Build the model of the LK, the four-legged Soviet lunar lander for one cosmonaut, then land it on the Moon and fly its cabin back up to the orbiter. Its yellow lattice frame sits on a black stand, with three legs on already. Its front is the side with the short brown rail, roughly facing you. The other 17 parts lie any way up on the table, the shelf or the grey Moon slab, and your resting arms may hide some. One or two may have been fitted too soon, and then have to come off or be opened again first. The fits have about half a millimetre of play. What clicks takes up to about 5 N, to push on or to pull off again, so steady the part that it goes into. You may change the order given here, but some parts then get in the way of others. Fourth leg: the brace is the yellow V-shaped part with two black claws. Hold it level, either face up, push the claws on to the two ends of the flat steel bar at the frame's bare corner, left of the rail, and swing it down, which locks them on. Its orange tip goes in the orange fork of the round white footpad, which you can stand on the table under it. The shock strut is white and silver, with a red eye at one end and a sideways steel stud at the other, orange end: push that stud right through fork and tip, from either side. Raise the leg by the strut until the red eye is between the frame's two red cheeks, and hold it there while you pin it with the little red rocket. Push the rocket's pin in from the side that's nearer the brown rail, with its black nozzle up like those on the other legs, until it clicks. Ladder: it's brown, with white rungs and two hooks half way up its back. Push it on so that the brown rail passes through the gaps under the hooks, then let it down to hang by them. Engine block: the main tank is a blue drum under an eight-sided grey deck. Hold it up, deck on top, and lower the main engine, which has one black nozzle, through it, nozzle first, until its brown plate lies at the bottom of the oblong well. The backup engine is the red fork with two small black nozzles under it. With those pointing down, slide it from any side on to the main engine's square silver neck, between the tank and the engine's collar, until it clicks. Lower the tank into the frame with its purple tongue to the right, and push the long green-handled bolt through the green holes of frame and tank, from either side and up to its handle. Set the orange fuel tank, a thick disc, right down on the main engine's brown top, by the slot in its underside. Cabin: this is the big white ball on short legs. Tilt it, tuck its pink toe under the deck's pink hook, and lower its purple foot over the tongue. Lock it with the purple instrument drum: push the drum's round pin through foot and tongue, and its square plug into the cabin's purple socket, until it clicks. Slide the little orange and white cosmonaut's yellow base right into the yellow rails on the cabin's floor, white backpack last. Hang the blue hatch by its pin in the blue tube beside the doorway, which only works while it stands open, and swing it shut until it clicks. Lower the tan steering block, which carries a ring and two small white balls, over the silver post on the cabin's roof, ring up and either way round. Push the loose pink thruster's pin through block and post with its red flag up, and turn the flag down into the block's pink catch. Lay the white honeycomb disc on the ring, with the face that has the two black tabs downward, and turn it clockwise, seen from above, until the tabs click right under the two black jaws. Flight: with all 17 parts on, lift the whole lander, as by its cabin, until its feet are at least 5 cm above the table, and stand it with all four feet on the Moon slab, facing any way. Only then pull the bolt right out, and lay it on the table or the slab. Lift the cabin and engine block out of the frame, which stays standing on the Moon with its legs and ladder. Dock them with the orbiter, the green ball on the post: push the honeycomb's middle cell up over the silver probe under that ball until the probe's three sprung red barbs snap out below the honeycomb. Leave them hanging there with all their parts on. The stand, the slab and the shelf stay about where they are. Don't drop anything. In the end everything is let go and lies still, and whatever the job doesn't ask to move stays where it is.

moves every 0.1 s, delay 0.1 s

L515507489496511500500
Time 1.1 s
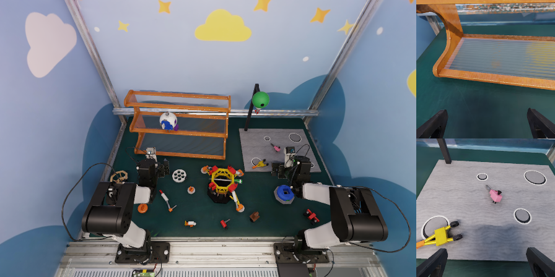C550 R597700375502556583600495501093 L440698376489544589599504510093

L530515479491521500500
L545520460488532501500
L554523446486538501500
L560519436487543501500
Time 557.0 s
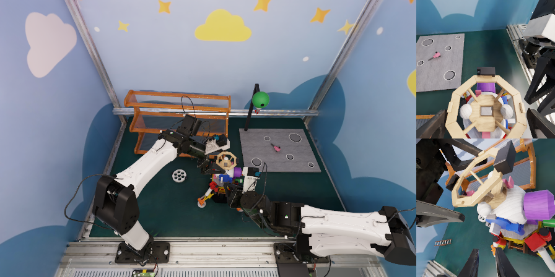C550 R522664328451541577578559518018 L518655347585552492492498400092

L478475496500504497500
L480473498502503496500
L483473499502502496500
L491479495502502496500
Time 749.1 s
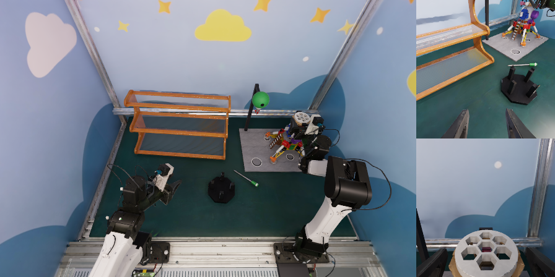C550 R616655409501484599600501499092 L474669337559534573578500437044

R500508508497500500500
R500506509
R500504509
R501504506
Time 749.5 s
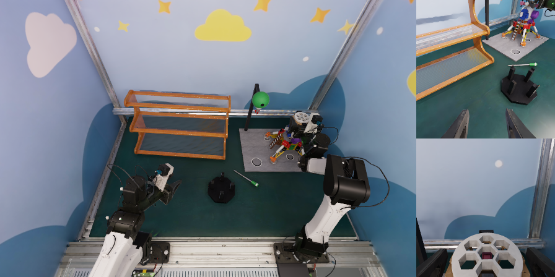C550 R616655411501484599600501499092 L474669337559534573578500437044

R501505503
R501507502497500500500
R501506502
R500506502
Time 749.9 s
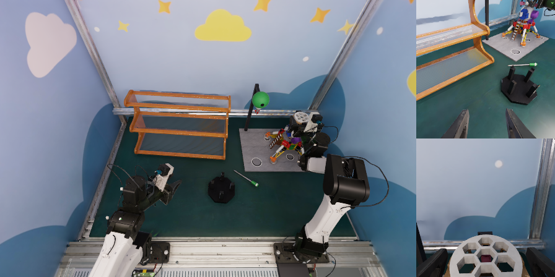C550 R616655412501484599600502499092 L474669337559534573578500437044

R501506502
R500506502
R500506502
R501506502
R501506502
R500506502
R501506502
R501506502
R500506502
R500506502
R501506502
R501506502
R500506502
R500506502
R501506502
R501506502
R501506502
R500506502
R501506502
R500506501
R500505501
R501505501
R500505501
R500505501
R500505501
R500505501
R500505501
R500505501
R500503501
R500502501
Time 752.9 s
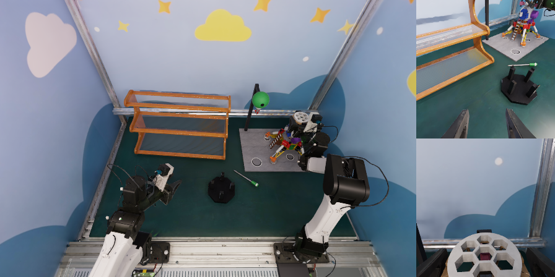C550 R616656412501486599600502499092 L474669337559534573578500437044

hold
hold
R499501501
R498501502499499499500
R498501502499499499469
